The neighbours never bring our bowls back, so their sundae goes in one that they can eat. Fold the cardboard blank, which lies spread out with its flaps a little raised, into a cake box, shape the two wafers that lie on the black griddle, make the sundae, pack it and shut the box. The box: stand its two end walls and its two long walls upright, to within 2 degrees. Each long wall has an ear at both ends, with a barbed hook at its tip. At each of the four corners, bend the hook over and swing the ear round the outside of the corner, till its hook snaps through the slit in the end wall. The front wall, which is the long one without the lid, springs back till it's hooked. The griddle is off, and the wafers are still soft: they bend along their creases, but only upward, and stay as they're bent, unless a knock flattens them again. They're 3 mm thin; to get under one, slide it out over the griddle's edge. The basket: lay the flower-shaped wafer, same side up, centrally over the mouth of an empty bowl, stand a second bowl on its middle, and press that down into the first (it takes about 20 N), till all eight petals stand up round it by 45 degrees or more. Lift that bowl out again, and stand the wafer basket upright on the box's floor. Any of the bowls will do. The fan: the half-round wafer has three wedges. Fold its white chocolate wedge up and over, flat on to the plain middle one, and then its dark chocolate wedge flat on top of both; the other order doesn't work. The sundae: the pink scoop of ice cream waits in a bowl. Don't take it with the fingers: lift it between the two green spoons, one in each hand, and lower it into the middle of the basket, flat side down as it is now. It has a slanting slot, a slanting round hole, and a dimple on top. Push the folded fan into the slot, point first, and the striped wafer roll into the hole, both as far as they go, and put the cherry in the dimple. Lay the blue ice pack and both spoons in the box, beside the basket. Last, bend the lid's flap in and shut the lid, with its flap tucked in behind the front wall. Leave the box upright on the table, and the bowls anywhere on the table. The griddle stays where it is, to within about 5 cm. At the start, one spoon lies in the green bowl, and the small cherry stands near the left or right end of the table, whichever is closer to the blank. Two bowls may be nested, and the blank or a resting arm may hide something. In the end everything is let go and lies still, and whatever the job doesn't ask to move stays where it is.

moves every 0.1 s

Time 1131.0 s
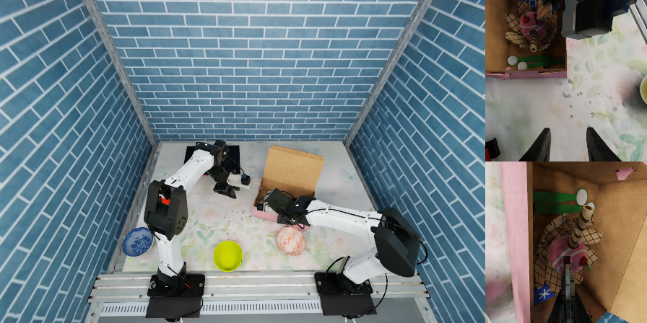C550 R546701352507583556510444582008 L496685360551585484470500405037

R502504502
R501504502
R501504502
R501504501
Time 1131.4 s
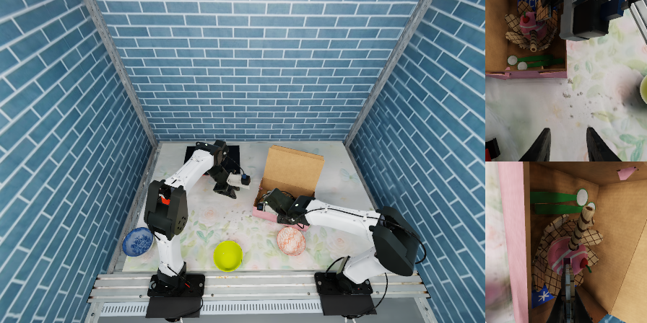C550 R546702353507583556510444582008 L496685360551585484470500405037

R502504501
R502503501
R502502501
R502502501
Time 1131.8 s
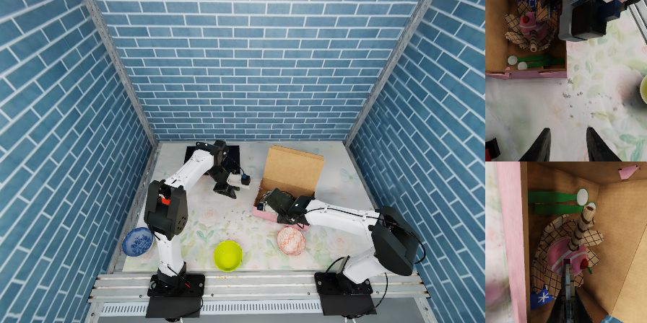C550 R546703353507583556510444582008 L496685360551585484470500405037

R502501501
R502501500
R502501500
hold
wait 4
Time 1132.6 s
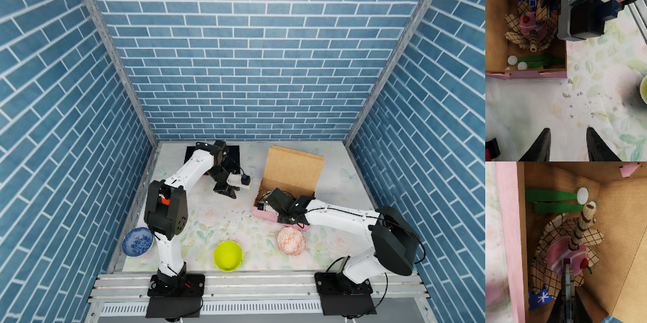C550 R547703354507583556510444582008 L496685360551585484470500405037

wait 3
R500501501
R500503502
R500504503
R500505504
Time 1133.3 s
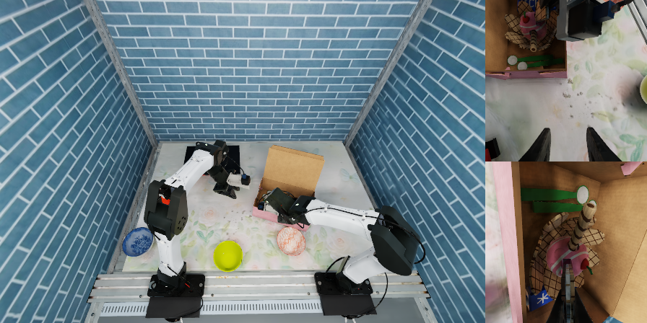C550 R547704354507583556511444582008 L496685360551585484470500405037

R500506504
R500506504
R499505503
R499504503
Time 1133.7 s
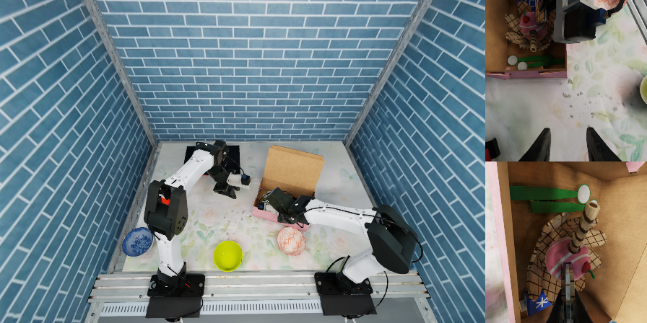C550 R547705355507583556511444582008 L496685360551585484470500405037

R499503503
R499503503
R499503502
R499503502
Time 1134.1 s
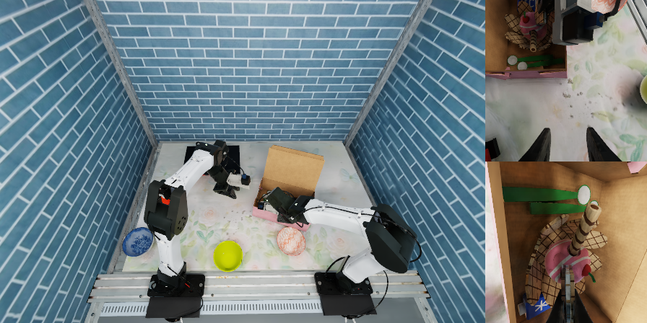C550 R547706356507583556511444582008 L496685360551585484470500405037

R500503502
R500504502
R500503502
R499502501
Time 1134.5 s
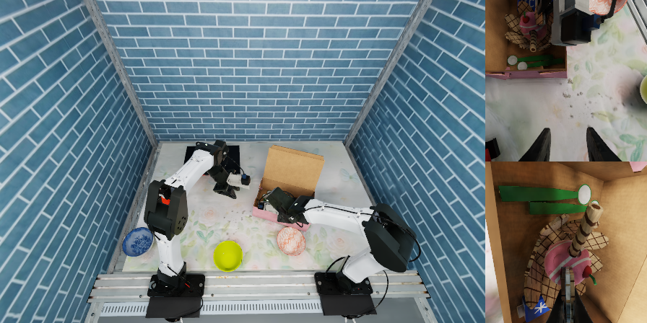C550 R547706356507583556511444582008 L496685360551585484470500405037

hold
R499501501
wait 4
R498500502
R498499503501501500493
R498500503
R498501504
R499502503
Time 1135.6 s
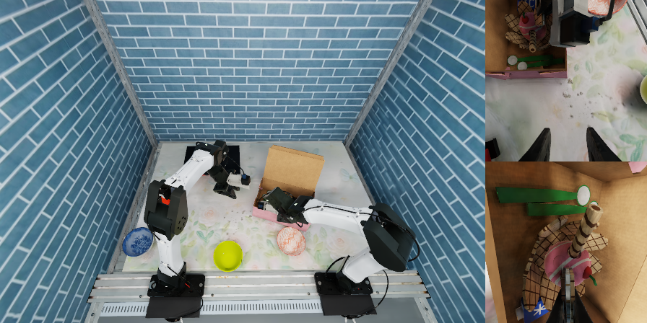C550 R547707357507582556511443582008 L496685360551585484470500405037

R499502503
R499502502
R499502501
R500502500
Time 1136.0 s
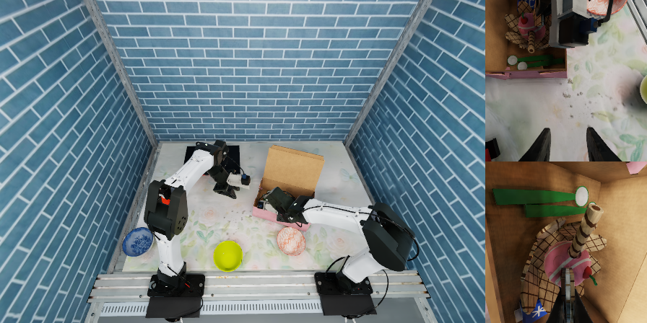C550 R547707357507582557511443581008 L496685360551585484470500405037

R500503499
R500503499
R500503499
R500503499
R500503499
R500503499
R501503499
R501503499
R501503498
R501503498
R501503498
R501503498
R501502498
R501503498
R501502498
R501503498
R501503498
R501503498
R499503495497499500493 L499499499
R497504492495498501493 L499499499501500499500
R496503491496498501493
